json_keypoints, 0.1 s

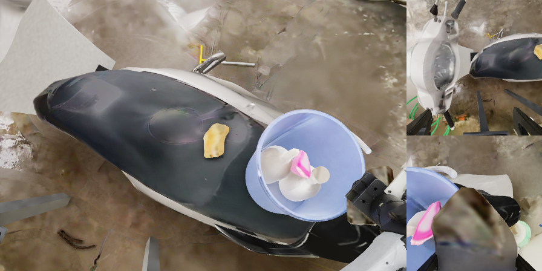R 442 -515 1148, 29 -17 -94, -24 -97 10, 77. L 275 271 1321, 48 -1 -87, -3 -100 -1, 93. Camera 280 -104 1853, 16 -6 -99, 44 -89 13
{"right": {"points": [406.8, -495.1, 1260.9, 453.4, -468.8, 1143.1, 430.4, -562.2, 1152.8]}, "left": {"points": [216.5, 272.4, 1426.3, 273.1, 214.9, 1321.0, 276.3, 328.0, 1321.7]}}

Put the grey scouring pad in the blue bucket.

{"right": {"points": [412.2, -480.2, 1259.2, 450.1, -476.3, 1142.0, 435.0, -529.4, 1148.5]}, "left": {"points": [216.5, 272.4, 1426.4, 273.1, 214.9, 1321.1, 276.3, 328.1, 1321.9]}}
